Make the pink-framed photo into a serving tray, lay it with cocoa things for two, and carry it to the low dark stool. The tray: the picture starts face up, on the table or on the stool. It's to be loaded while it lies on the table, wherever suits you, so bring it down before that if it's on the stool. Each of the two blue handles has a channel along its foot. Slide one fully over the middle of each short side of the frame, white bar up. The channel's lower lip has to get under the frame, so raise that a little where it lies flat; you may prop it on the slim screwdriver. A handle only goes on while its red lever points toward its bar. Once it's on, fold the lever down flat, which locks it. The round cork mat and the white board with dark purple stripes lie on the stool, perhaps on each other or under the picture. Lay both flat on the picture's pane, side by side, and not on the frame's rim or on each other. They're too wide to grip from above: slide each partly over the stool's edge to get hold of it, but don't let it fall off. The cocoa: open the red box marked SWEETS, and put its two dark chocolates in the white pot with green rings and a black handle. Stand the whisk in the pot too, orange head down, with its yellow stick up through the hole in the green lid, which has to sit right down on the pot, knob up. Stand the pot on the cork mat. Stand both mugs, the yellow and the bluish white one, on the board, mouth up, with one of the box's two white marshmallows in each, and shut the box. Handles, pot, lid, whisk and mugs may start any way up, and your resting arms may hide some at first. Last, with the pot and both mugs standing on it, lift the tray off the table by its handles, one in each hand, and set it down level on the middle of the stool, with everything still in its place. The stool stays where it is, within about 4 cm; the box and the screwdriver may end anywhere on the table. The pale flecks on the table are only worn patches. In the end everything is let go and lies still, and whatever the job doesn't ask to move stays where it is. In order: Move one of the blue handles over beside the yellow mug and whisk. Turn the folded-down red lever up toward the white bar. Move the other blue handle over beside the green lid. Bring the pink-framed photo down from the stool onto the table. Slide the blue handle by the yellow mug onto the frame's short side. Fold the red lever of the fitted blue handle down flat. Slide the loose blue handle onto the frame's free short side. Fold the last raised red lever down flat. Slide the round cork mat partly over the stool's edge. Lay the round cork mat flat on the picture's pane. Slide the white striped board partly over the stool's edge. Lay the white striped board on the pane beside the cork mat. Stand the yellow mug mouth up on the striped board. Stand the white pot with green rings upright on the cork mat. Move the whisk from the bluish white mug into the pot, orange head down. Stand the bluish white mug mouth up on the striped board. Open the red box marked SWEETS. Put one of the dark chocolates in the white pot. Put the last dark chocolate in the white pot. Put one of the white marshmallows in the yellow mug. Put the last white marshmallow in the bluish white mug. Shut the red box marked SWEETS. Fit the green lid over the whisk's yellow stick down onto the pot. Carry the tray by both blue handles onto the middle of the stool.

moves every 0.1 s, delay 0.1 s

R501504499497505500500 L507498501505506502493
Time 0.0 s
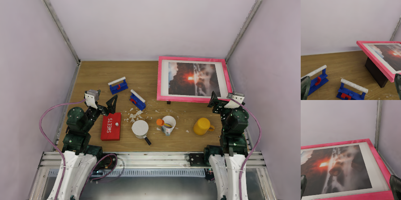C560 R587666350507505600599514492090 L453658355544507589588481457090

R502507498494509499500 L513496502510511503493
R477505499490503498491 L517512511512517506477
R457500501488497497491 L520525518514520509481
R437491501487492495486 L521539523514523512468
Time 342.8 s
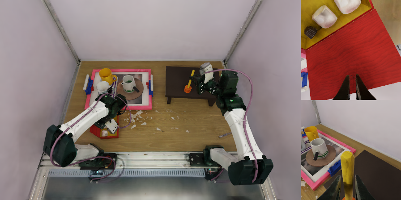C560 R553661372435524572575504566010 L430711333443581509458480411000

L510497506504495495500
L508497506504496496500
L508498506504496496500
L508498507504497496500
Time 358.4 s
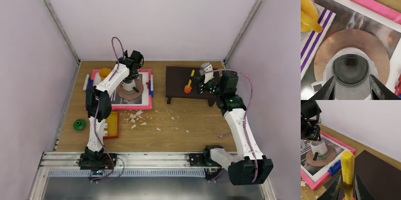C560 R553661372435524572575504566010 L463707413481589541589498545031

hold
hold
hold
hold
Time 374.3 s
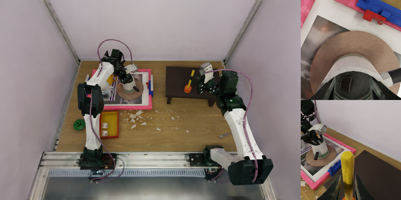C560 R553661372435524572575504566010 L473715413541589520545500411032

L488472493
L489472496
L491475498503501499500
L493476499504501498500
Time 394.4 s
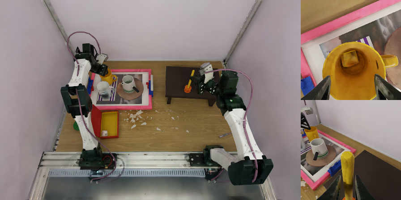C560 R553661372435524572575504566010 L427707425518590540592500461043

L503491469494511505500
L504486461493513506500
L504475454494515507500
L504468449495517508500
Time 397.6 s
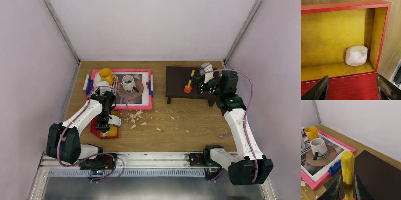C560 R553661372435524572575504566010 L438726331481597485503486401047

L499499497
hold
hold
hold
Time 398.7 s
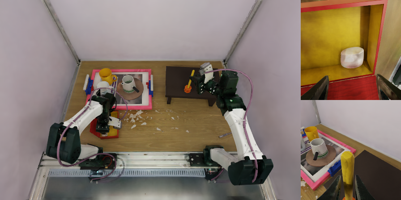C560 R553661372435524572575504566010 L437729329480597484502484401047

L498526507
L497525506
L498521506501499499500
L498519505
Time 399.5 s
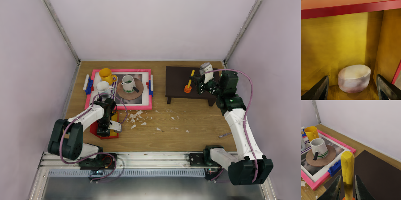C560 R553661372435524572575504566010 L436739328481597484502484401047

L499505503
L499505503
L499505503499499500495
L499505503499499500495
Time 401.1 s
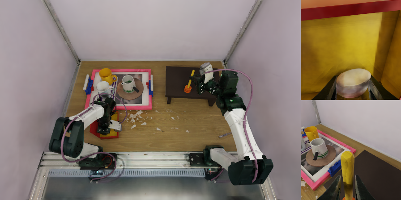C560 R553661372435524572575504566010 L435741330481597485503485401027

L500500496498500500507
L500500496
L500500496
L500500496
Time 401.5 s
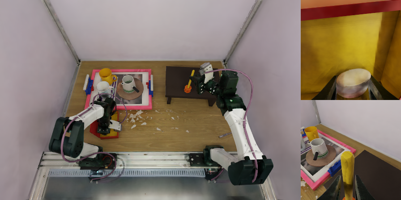C560 R553661372435524572575504566010 L435741330481597485503485401027

L500500496
L500500496
L500500496
L500500496
L500500496
L500500496
L500500496
L500500496
L500500496
L499497494497500500500
L499494491496499500500
L499488492496500500500
L501483495
L502477502
L503472509504500500500
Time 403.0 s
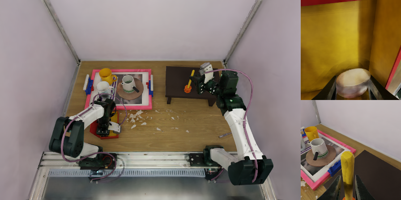C560 R553661372435524572575504566010 L435739325480595478503478403027

L504469513506500499500
L504468513506500499500
L503469514507500499500
L503469515507500499500
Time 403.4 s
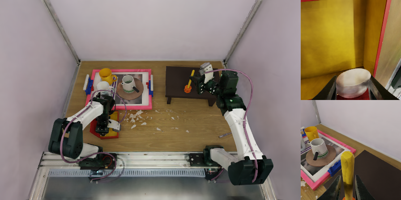C560 R553661372435524572575504566010 L435733326480595477503477403027

L503470518507500498500
L502469521508500498500
L501470526509501497500
L501471529509501497500
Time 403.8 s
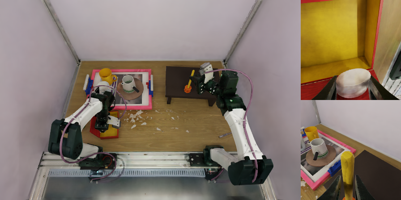C560 R553661372435524572575504566010 L436726329480596479503479402027

L499471534508501497500
L499472537508501497500
L499472540509502496500
L498471542509502496500
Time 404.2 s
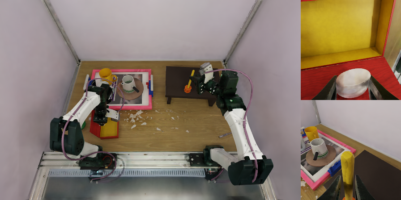C560 R553661372435524572575504566010 L435719339483597483503483401027

L499470545510502496500
L499469548511502495500
L499471552512502495500
L498471554512502494500
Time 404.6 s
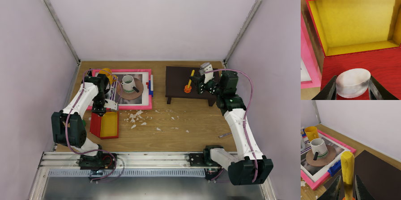C560 R553661372435524572575504566010 L434713350485598488502488401027

L497473560513502494500
L497476563514502494500
L497480564514502494500
L498482564514502494500
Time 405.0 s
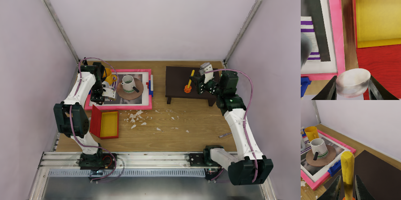C560 R553661372435524572575504566010 L432708368490599496501496400027

L498484562514502495500
L498486559514502495500
L498485553514502496500
L498484550515501496500
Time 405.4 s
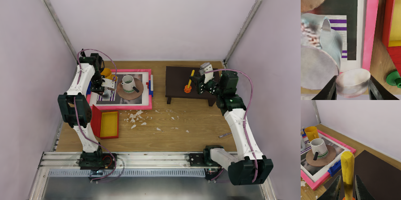C560 R553661372435524572575504566010 L431707384494600501500501400027

L498483542514501497500
L499483535513501497500
L501484526512501498500
L501485521511500498500
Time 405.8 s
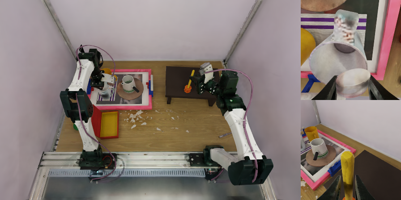C560 R553661372435524572575504566010 L430707390496600505500505400027

L502485517510500499500
L501485517510500499500
L501485517510500499500
L501485517510500499500
L501486516509500499500
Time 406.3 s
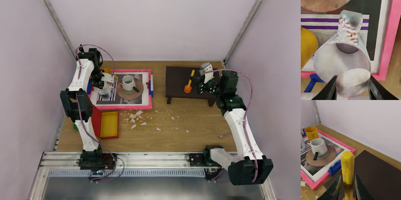C560 R553661372435524572575504566010 L430706392497600507500507400027

L501489512507500499500
L500493507505500500500
L500497502
L500498500
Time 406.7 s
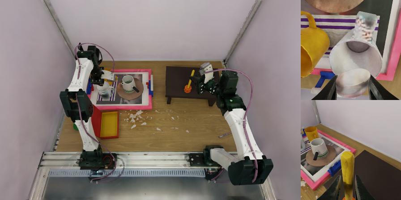C560 R553661372435524572575504566010 L431704395497599513500513401027

L500498498
L499499496
L499499496
L500499496
L500499496
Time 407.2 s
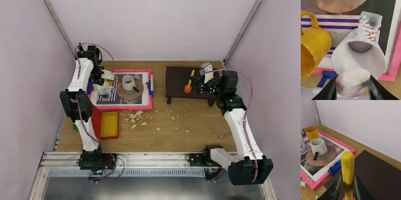C560 R553661372435524572575504566010 L431704396497599513500513401027

L500498497
L499498498
L499498499
hold
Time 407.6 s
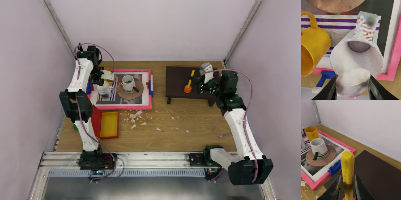C560 R553661372435524572575504566010 L431703395497599514500514401027

hold
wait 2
L499504503501500500490
L499506507502500500490
L499516508
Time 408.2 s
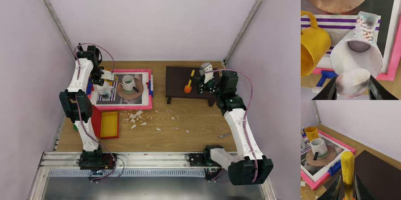C560 R553661372435524572575504566010 L431704395497599513500513401027

L499522509503500500490
L498531507
L498532506502500500490
L498525507502500500490
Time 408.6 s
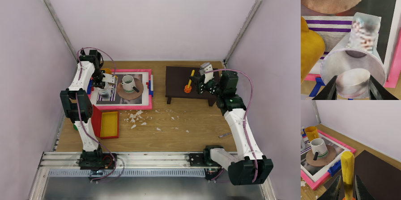C560 R553661372435524572575504566010 L430713394498599511499511401027

L499518509503500500490
L499511509503500500490
L499510507
L499507505
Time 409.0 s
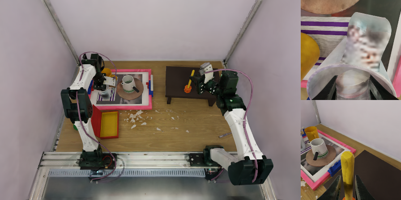C560 R553661372435524572575504566010 L430718395497599512499512401027

L499505504
L499504503501500500518
L499503503500500500518
L499503503500500500514
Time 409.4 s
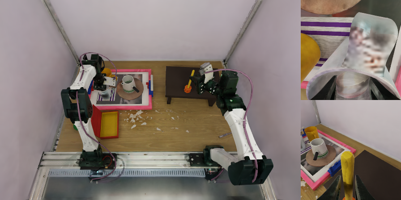C560 R553661372435524572575504566010 L430718396497599513499513401035

L500503502
L501503501
L501503501
L501501497498500500500
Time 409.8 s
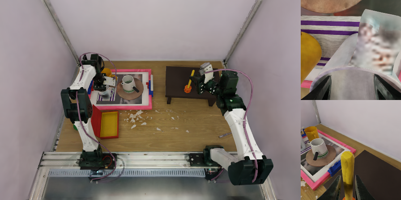C560 R553661372435524572575504566010 L430718396497599514499514401041

L501498494497500500500
L501490493497500500500
L501481493
L501473494
L501469497500500500500
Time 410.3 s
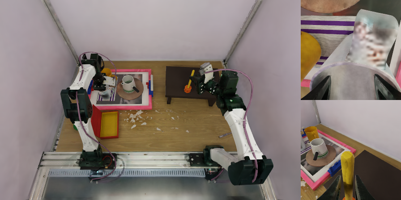C560 R553661372435524572575504566010 L430716396497599513499513401042

L501474497
L501481496
L501488495
L501491496
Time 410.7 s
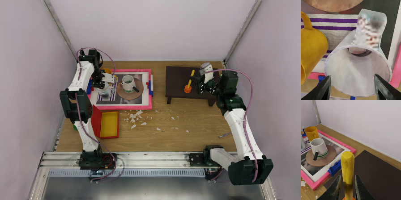C560 R553661372435524572575504566010 L430709396497599514499514401042

L501495497
L501495498
L501495500
L501495500
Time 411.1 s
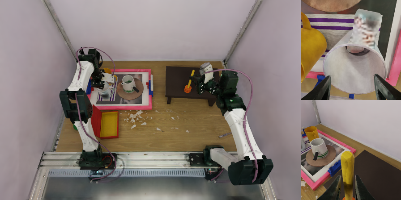C560 R553661372435524572575504566010 L430709395497599513499513401042

L501496500
hold
hold
hold
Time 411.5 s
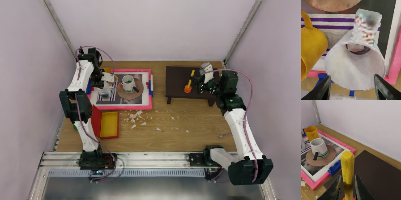C560 R553661372435524572575504566010 L430708395497599513499513401042

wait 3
R496499507501502500491 L499499499501498499500
R491498513501505501491 L498497497501497499500
R471498521501504501491 L494493492501495498500
R455497527501502501491 L490489486502492497500
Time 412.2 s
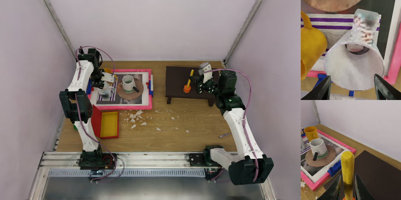C560 R551662373435524572575504566010 L430708395497599513500513401042

R441495531502501501491 L484482475502487495490
R436490535503502502491 L481477464502484493490
R435487536505503503491 L478474451501479490482
R435486537505504503491 L476476440499476488488
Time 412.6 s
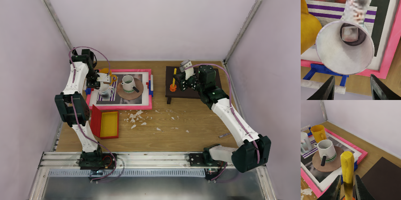C560 R530666380431528567571506570010 L424703390498599514511514402031

R435488537505504503491 L476485431496471486482
R434490537504503503491 L478492427494469485489
R434493536504503503491 L484505427489468483489
R434496535504503503491 L488515429486467482495
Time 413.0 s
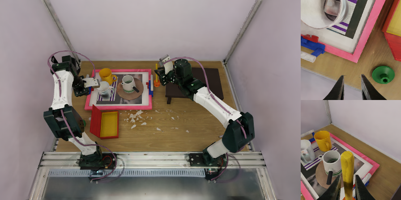C560 R507668389430529565569505572010 L413697371504599513539511409011

R434500534503502503491 L495524436484470481500
R433503533503502503491 L501528441483472481500
R433501533503501504491 L507521456487479485495
R434498532504501504491 L509514469491485488495
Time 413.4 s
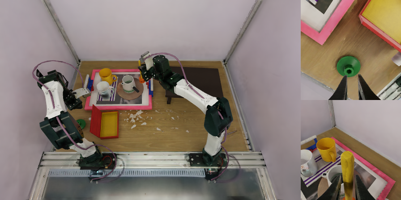C560 R483673400429529564568505574010 L408704351518598500567488427000

R445496526505501505491 L511506482496491492500
R457498520504502504491 L511503489498495494500
R478504510502502502491 L511502492498497495500
R491504506501503501491 L509502493498498496500
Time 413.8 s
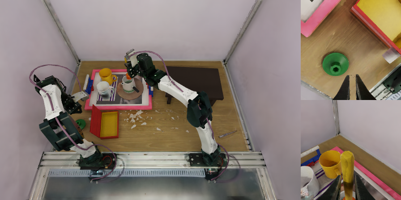C560 R467675406427525563566505575010 L408705349521598499571484431000

R499501503 L509502493498498496500
R501497503501503502491 L509503493498498496500
R500497502 L508502493499498496500
R500497502 L506501495
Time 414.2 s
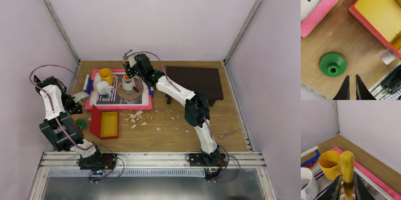C560 R466676407427526564567504574010 L409705348523597498571482432000

R500497502 L503500498
R500497502
R499497502
R499498501
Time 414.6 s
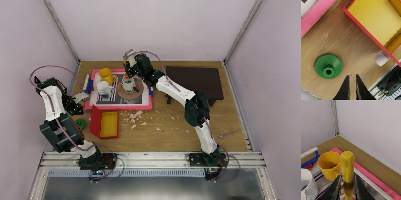C560 R466676408428525565567505574010 L411705347525597499571481433000

hold
hold
R499502499
R499502499
